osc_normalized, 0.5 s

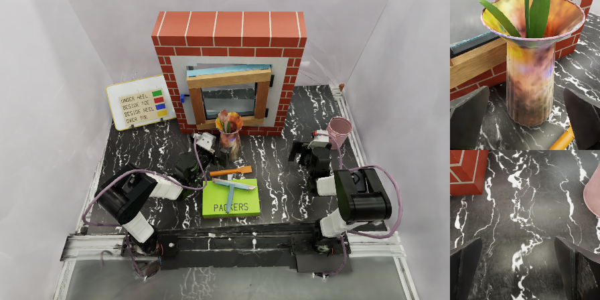R 364 -299 61, 94 -3 -34, -6 -99 -8, 89. L 349 46 150, 84 -54 1, -54 -84 0, 89. Camera -179 -1 964, 52 3 -85, -1 -100 -4

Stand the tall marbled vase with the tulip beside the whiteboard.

[0.000, 0.000, 0.000, 0.000, 0.000, 0.000, -1.00, 0.162, -0.132, 0.007, 0.010, 0.008, -0.011, -1.00]
